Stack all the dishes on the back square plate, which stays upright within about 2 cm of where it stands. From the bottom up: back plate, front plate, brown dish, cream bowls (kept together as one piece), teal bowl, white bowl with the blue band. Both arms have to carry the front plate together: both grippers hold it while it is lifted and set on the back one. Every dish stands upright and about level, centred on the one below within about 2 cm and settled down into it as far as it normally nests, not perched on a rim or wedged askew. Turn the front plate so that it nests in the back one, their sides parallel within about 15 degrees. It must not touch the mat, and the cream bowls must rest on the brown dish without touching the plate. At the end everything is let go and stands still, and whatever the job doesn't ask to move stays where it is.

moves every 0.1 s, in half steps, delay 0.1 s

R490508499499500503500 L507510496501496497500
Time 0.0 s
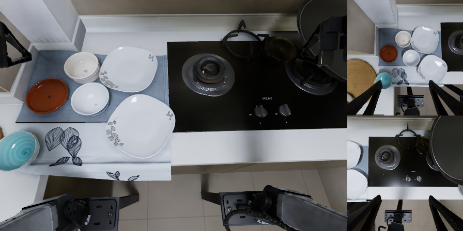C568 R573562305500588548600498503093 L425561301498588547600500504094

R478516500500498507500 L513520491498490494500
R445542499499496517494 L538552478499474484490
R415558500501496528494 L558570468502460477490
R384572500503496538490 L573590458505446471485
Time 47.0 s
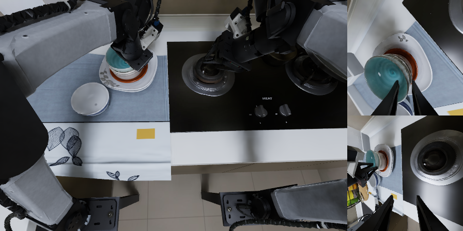C568 R528596329450581531585552501046 L471611343492591540575531442027

L443474403489488502500
L417498377491482501500
L398534354489478502500
L390546361494474502500
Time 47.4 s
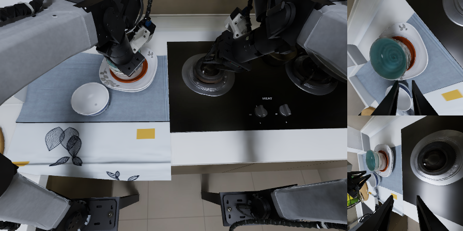C568 R528596329450581531585552501046 L465606330491592538577531444027

L404552386498476501500
L420554404501478502500
L448542441503484501500
L467534464500490500500
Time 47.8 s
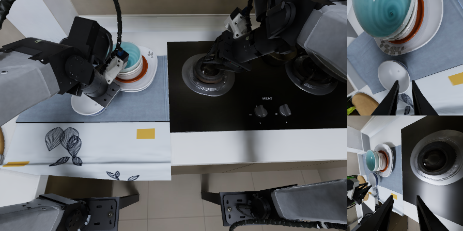C568 R528596329450581531585552501046 L450612312486592536582531452027

L484522482500492500500
L489518486
L491516482496496500500
L490516480496496500500
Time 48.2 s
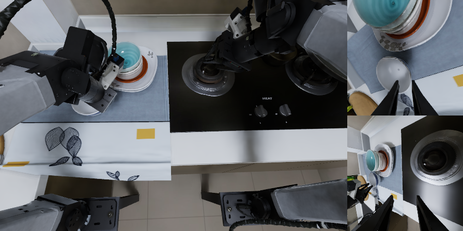C568 R528596329450581531585552501046 L448614311486592538583532454027

L490516478494496502500
L489516476494496502500
L490514480494496502500
L493508485
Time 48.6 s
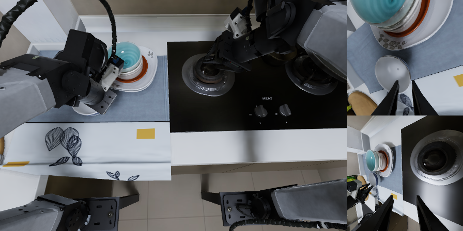C568 R528596329450581531585552501046 L448615310486592537583532454027

L495504492
L497504492
L498502494
L500502496
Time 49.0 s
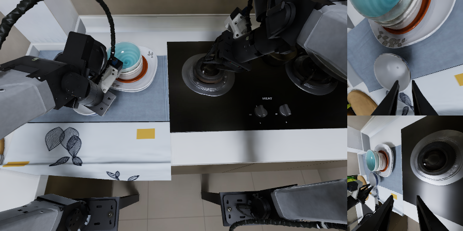C568 R528596329450581531585552501046 L447615309485592536584531455027

hold
hold
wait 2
L498518501
L498536501
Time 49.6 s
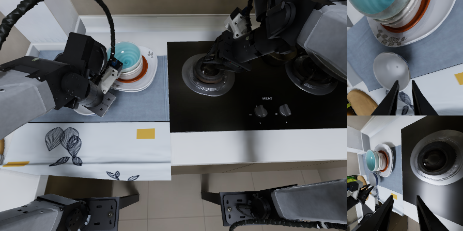C568 R528596329450581531585552501046 L447616308485592535584531455027

L498548504
L500550512
L504540517
L505534518
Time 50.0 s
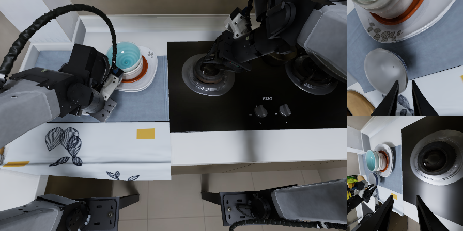C568 R528596329450581531585552501046 L446622306484593534584531455027

L504520517503500498492
L505512516503500498492
L503510512502500499494
L504510510
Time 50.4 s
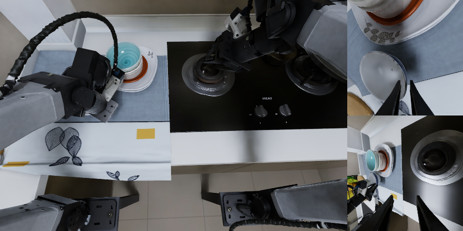C568 R528596329450581531585552501046 L446624308484592535584531455020

L503510508
L502510506
L503508505500502500481
L503504505502502499481
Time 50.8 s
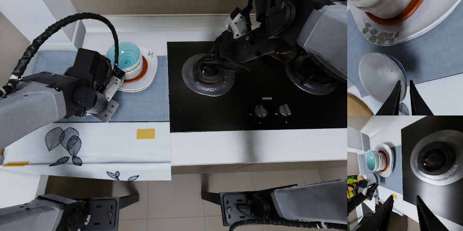C568 R528596329450581531585552501046 L447625308484592535584531455014

L502502503502502499493
L502498503502502499495
L502498503500502500495
L501498502500502500495
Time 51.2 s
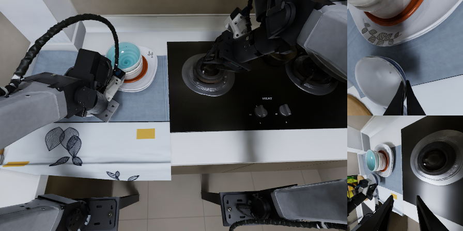C568 R528596329450581531585552501046 L447626308485592535584531455007

L501486502
L501474502
L503438505500504500495
L505400508
L509360518504510500495
L513340520506516498495
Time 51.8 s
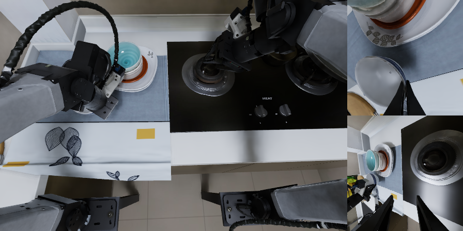C568 R528596329450581531585552501046 L447619310485593534583530454007

L517344515503522501495
L520358513497524502495
L533394526492526503495
L547428544490526504495
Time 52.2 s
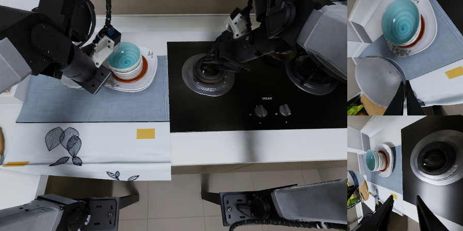C568 R528596329450581531585552501046 L450595317490591541580532449007

L561468563489528505495
L573484574490528504495
L573494581494528502495
L569502582500526500495
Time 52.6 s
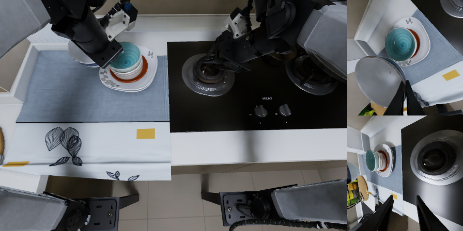C568 R528596329450581531585552501046 L460590330493592537572530438007

L552522559500520500495
L540538541502518499495
L528528525504512500495
L522514519506510498495
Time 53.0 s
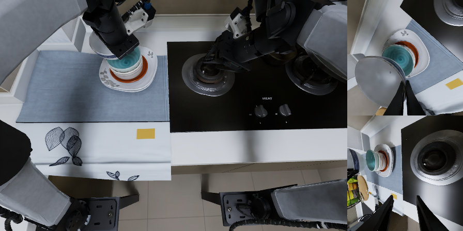C568 R528596329450581531585552501046 L466596339496594535566529431007

L516502514506506498495
L514496510506506498495
L510496505504504500495
L511496502
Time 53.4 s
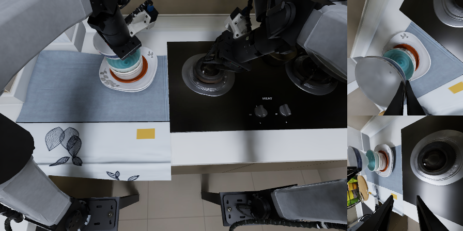C568 R528596329450581531585552501046 L467598340497593536565530430007

L511496502
L511494502
L508496502
L504496502
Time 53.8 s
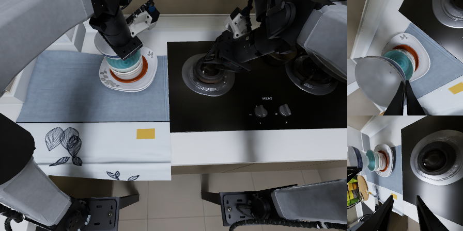C568 R528596329450581531585552501046 L468598340497593537564530429007

L501496502
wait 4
L503508498494500499495
L507520496489500498495
L507534496489500498495
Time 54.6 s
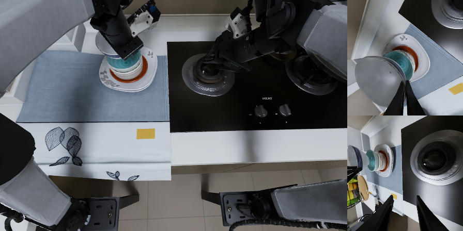C568 R528596329450581531585552501046 L469598341498593537564530429007

L507542496492500498495
L504542495
L503544498
L503534501
